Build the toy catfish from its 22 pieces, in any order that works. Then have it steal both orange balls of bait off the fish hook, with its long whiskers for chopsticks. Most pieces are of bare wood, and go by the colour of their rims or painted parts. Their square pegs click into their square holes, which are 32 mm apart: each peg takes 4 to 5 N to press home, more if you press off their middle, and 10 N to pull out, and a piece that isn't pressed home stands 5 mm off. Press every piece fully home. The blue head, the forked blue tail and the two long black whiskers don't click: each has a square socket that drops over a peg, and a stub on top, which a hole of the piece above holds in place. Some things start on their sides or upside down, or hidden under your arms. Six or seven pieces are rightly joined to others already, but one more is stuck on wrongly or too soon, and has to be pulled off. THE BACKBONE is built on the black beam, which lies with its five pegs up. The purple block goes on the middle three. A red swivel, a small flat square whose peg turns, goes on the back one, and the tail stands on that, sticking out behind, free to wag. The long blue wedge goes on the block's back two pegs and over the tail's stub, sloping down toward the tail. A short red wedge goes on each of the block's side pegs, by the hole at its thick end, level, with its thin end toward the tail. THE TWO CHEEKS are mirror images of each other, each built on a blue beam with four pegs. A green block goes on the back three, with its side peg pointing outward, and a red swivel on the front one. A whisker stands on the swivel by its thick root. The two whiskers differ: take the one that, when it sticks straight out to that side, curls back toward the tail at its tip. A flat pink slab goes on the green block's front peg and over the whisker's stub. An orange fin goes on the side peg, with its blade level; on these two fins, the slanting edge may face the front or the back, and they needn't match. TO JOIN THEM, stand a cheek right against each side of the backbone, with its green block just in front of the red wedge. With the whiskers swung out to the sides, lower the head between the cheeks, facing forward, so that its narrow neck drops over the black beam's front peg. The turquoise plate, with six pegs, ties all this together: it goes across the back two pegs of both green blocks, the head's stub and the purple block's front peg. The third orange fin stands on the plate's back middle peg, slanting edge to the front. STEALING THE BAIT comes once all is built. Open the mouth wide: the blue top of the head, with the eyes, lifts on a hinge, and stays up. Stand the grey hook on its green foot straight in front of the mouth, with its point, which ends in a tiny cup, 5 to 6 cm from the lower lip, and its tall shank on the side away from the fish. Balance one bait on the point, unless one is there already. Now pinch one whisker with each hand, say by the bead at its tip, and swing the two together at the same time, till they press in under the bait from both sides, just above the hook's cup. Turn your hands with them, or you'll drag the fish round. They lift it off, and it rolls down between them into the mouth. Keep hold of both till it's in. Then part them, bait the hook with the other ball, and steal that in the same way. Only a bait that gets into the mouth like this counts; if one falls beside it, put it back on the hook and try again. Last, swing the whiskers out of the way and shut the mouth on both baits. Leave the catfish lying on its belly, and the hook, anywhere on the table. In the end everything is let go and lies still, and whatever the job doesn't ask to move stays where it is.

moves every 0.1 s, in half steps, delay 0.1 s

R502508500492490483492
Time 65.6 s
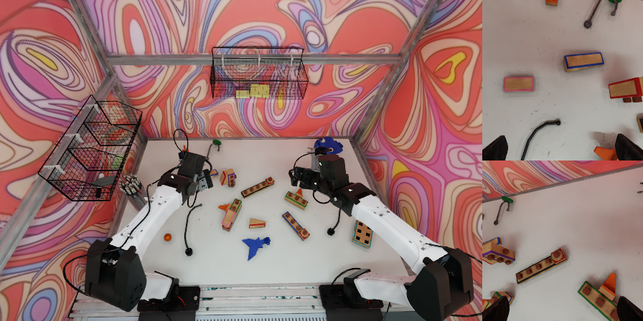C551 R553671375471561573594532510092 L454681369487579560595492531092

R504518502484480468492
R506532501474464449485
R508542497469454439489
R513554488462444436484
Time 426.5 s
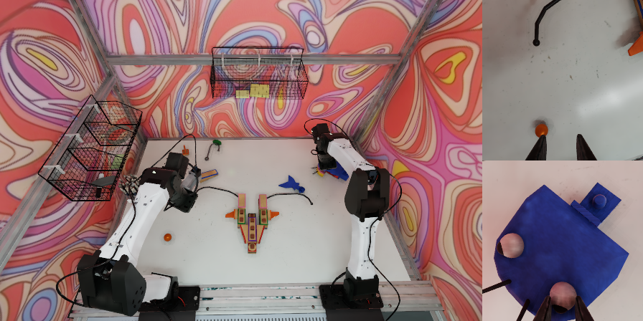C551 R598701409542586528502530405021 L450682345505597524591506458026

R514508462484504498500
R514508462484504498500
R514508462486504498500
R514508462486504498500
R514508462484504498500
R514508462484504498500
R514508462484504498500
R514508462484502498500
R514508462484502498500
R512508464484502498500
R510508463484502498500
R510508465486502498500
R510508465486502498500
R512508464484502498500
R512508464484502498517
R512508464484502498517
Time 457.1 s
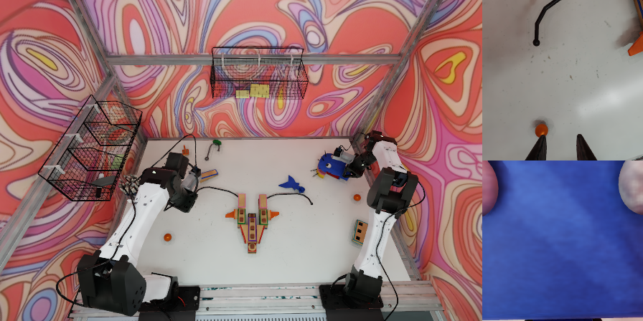C551 R619714404479597515557500582031 L450682345505597524591506458027

R498498500500498498470
R498472502 L522494495506488479495
R498448504502498498490 L545488491513474458495
R481406496504504498490 L571490488514462434490
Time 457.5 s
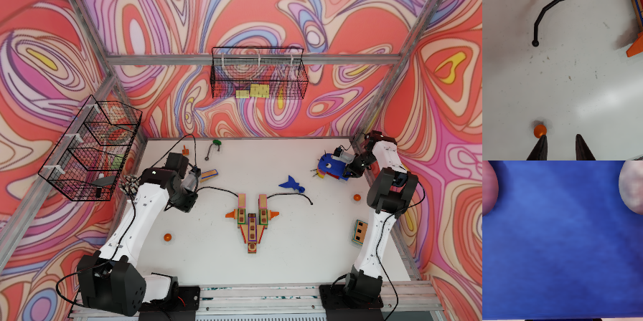C551 R619711404479596515557499582031 L453682344512595528593499464021

R462376486504512496490 L589492490510456416493
R416382457495526495490 L604494496503458403490
R383378445493536493490 L613494501496460398493
R357396434495546491490 L615488503490468394493
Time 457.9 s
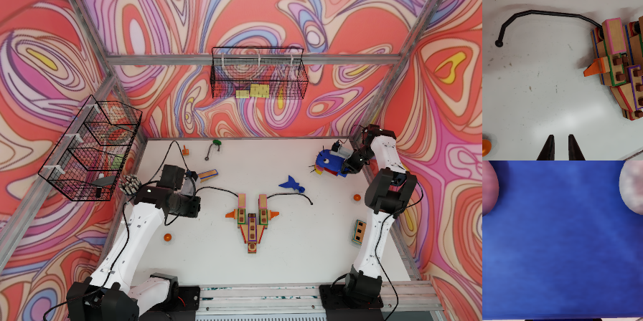C551 R608701400480597512563503578031 L465684341538586534592466482009

R354422437495552491490 L617480504486476395500
R362452440497558488490 L597492507486486415494
R369466449501562488490 L576506509488494435500
R372468453507562487490 L550502512495498458500
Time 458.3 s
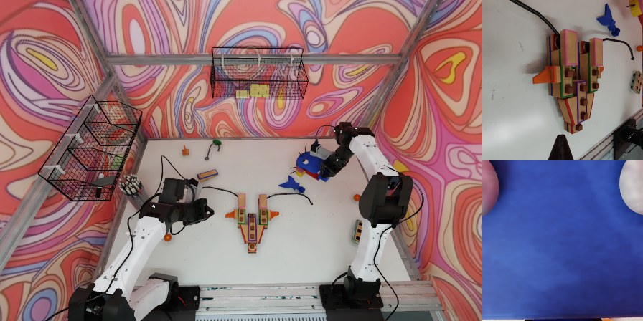C551 R577695385487599505578507562031 L478687340566566534571429500000

R370462457513560488490 L534496512499502474500
R369456461519560490490 L523488511502502486500
R369456463523560491490 L517492506503504490500
R365458467526560495490 L514496502501504494500
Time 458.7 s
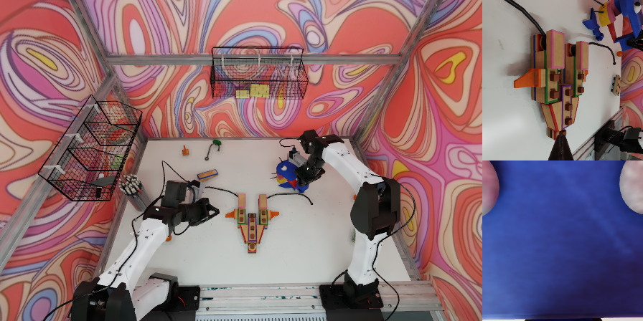C551 R555694375494600506588502547031 L480686342570562535566425500000

R362462470528560499490 L512498501501504494500
R362466470528560501490 L510500499500504496500
R362468470529562503490 L510500499500504496500
R364474478531562506490 L510500499500504496500
